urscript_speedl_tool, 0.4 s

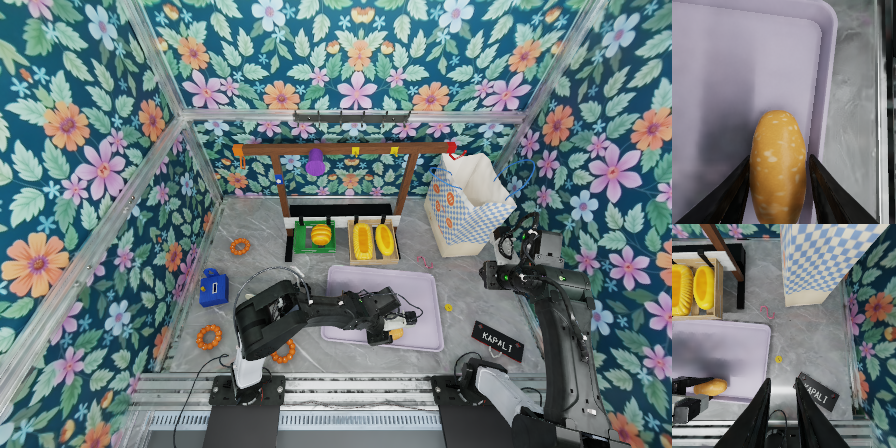R 406 644 359, 0 83 56, 100 1 0, 28. L 165 872 277, 49 87 2, 4 0 -100, 55. Camera 901, 1 78 63, 100 -1 0

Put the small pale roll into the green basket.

speedl(in_tool([0.000, 0.000, 0.000, 0.00, 0.00, 0.00]), a=5) # right
rq_move(179) # right
speedl(in_tool([-0.001, 0.000, 0.001, 0.01, 0.00, 0.01]), a=5) # left
rq_move(125) # left
